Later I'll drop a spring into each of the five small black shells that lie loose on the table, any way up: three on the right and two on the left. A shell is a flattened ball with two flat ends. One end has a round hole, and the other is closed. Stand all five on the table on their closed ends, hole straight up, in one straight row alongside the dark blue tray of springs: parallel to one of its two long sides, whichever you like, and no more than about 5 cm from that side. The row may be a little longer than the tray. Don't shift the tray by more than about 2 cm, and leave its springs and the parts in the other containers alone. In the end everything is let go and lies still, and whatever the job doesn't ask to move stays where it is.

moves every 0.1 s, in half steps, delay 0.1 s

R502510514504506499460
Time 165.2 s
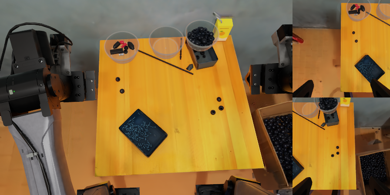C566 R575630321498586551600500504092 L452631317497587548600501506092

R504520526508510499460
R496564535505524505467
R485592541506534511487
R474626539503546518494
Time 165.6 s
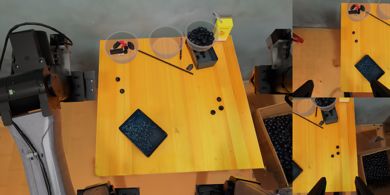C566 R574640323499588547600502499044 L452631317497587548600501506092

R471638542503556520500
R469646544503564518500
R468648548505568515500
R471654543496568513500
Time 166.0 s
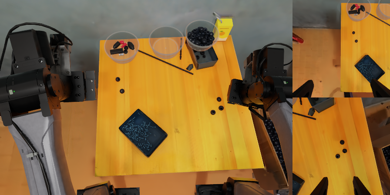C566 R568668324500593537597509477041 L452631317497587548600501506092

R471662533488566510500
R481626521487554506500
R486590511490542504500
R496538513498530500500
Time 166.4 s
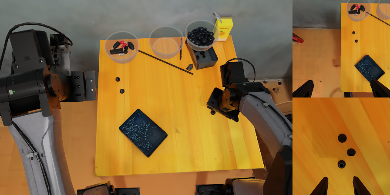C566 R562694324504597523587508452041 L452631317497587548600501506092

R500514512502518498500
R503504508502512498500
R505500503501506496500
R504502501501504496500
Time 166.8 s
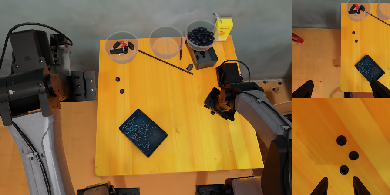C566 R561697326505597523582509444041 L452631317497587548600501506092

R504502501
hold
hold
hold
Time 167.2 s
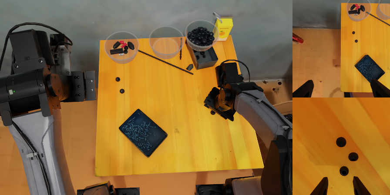C566 R562697326506597524582509443041 L452631317497587548600501506092

hold
hold
hold
R500506498496500501500
R498512498
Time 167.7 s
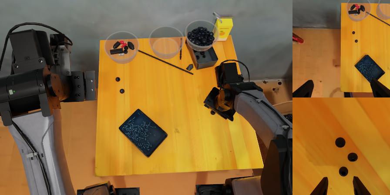C566 R562697326507597523582508443041 L452631317497587548600501506092

R498520500492500499500
R498526500490500500500
R498528500488500500500
R500522502490500500500
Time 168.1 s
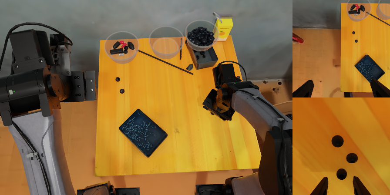C566 R562702325508598517582504443041 L452631317497587548600501506092

R499512504
R499504506498500500500
R499502508498500500500
R499504506
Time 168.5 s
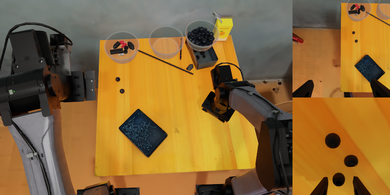C566 R562706323508599512582501442041 L452631317497587548600501506092

R499506508496500501500
R498504511
R498500511
R498500511
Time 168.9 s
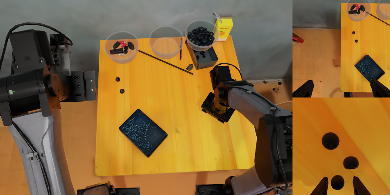C566 R562707323508599510582499442041 L452631317497587548600501506092

R498500511
R498500511
R498500511
R498500511
R499500508
R499500504
hold
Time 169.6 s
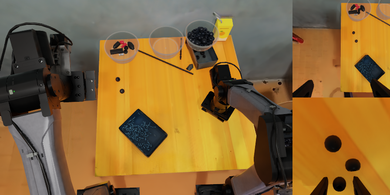C566 R562707324508599510582499442041 L452631317497587548600501506092

hold
R500500502498500500483
R498498502498500500482
R500498498498500500480
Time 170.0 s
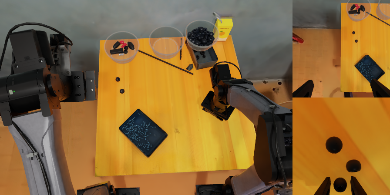C566 R562707325508599510582499442029 L452631317497587548600501506092

R499498494498500502489
R499476494507500503494
R499454494517500503500
R494432491525500504500
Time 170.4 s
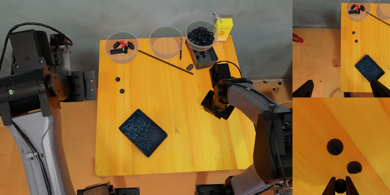C566 R562707325509599511582499442017 L452631317497587548600501506092

R490416488531500505500
R444430481523498506506
R400452472512496508500
R355492456493498507500
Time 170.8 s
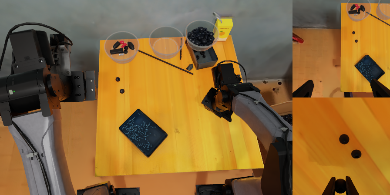C566 R557696326506597525583510445017 L452631317497587548600501506092

R343512448484504503500
R342524454482512499500
R348532463483518495500
R399526477488522492500
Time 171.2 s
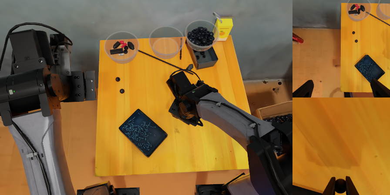C566 R527700319500598518587509451017 L452631317497587548600501506092

R443520487492522491500
R493506493496520490500
R511496496499514492500
R517488495499508492500
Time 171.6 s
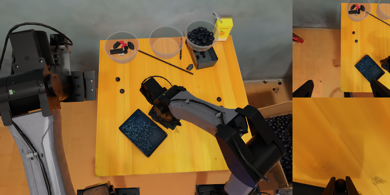C566 R515705317502599514583506445017 L452631317497587548600501506092

R515488495499506492500
R515488495499504492500
R516488497499502492500
R514490498501502494500
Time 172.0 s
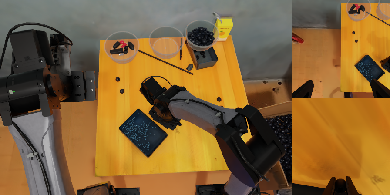C566 R515705317503599513582505443017 L452631317497587548600501506092

R512492498
R508494499
R504494499
R500494500
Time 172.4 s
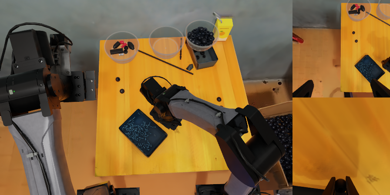C566 R517704316506599513581502442017 L452631317497587548600501506092

R498494500
R498494500
R498494500
R498494500
R498496500
hold
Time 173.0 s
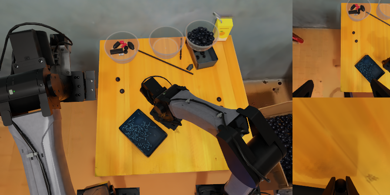C566 R517704316506599514581503442017 L452631317497587548600501506092

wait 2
R502510498496498499500
R503518495493498495500
R503522495493498495500
R503526495493500493500
R503526495493500493500
R503526495493498493500
R503524495493498495500
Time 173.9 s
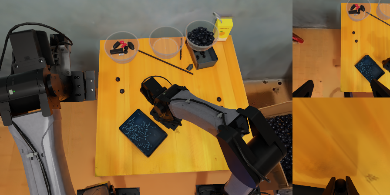C566 R517704316506599514581503442017 L452631317497587548600501506092

R502524498493498495500
R501524496493498495500
R502524498493498495500
R502518498495498497500
R498508500
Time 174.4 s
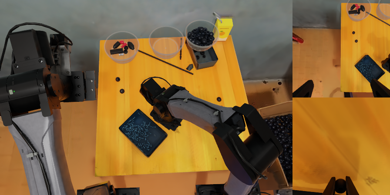C566 R517706316508599511581500442017 L452631317497587548600501506092

R496500503
R496500503
R496500503
R496500503
R496500503
R496500503
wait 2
R498498502500500500523
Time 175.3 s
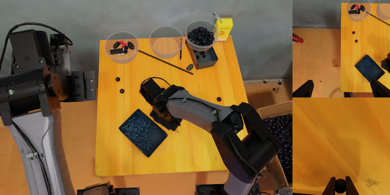C566 R518707315509599511582499442017 L452631317497587548600501506092

R498498502500500500523
R498466500507500507514
R502436498516500513500
R499400508530500523500
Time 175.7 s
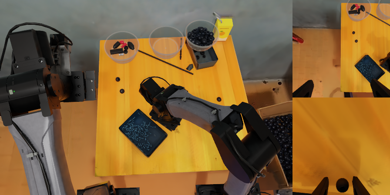C566 R517706316508599512582500442039 L452631317497587548600501506092

R499374516544500531500
R527394538559498526500
R554424558570498519500
R611454566581500500500
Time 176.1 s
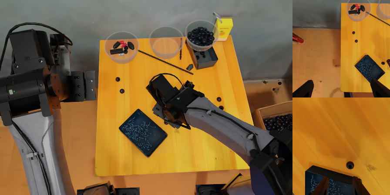C566 R517690318494594532581524446039 L452631317497587548600501506092

R649458576593502488500
R672456578597506471500
R675446584596510457500
R665478575569510442500
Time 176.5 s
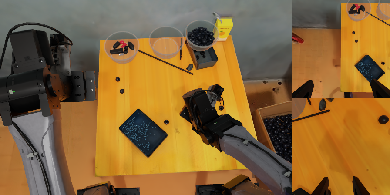C566 R542690324502579562582534454039 L452631317497587548600501506092

R660510560541512432500
R619518543521508442500
R584516530508504454500
R545490525512500474500
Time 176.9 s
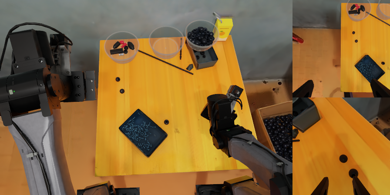C566 R565697329526567569587514453039 L452631317497587548600501506092

R526478520516500485500
R516476513515502493500
R512480508513502496500
R511484506512504498500
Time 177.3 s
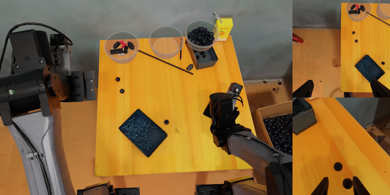C566 R568697331530564570589507456039 L452631317497587548600501506092

R511484506514504498500
R511486504512504500500
R507490503508502501500
R503488506506502501500
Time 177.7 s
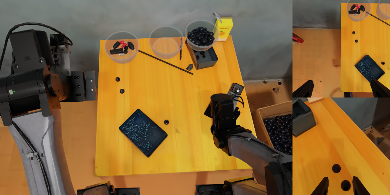C566 R570697332532562572589507455039 L452631317497587548600501506092

R499488504
R498492502
R498494500
hold
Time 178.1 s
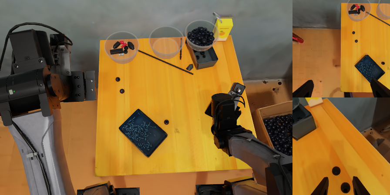C566 R570695332532560573589508454039 L452631317497587548600501506092

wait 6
R500508498
R499512496496500499500
R501524494492500499500
R502538489487500498500
R502550486481500497500
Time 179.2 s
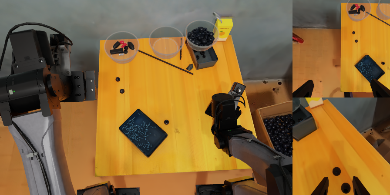C566 R570695332532560573589508454039 L452631317497587548600501506092

R501558484479500495500
R501554484479500497500
R502550486481500497500
R502540489485500496500
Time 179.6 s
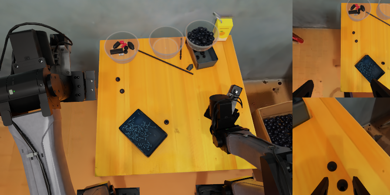C566 R570701330533565568589503454039 L452631317497587548600501506092

R501536492487500498500
R499524496492500499500
R500518498494500499500
R500512500
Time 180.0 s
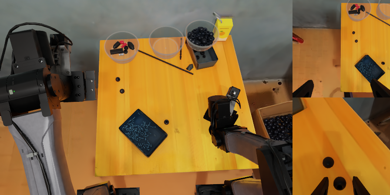C566 R571705329534568565589500454039 L452631317497587548600501506092

R500512500
R500512500
R500512500
R498510500
R498504502
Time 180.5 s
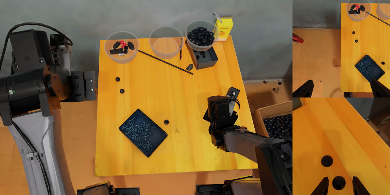C566 R571706329534569564589499454039 L452631317497587548600501506092

hold
hold
hold
hold
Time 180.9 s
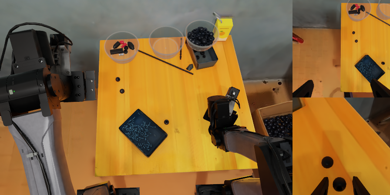C566 R571706329534569564589499454039 L452631317497587548600501506092

R498502498498500500484
R498502498498500500484
R500502498498500500481
R499500496498500500489
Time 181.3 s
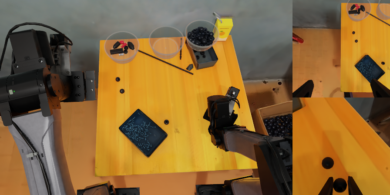C566 R571706330534569564589499454022 L452631317497587548600501506092

R499478496507500503494
R499458496515500504500
R494446489517496505500
R489442482517492507500
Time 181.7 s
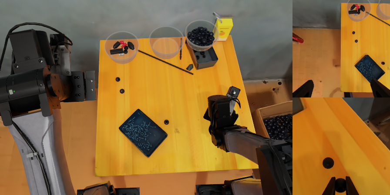C566 R571703330534567566589501454017 L452631317497587548600501506092

R457474465492472503507
R427502454469452499500
R387526444441422490500
R363528444424402482500
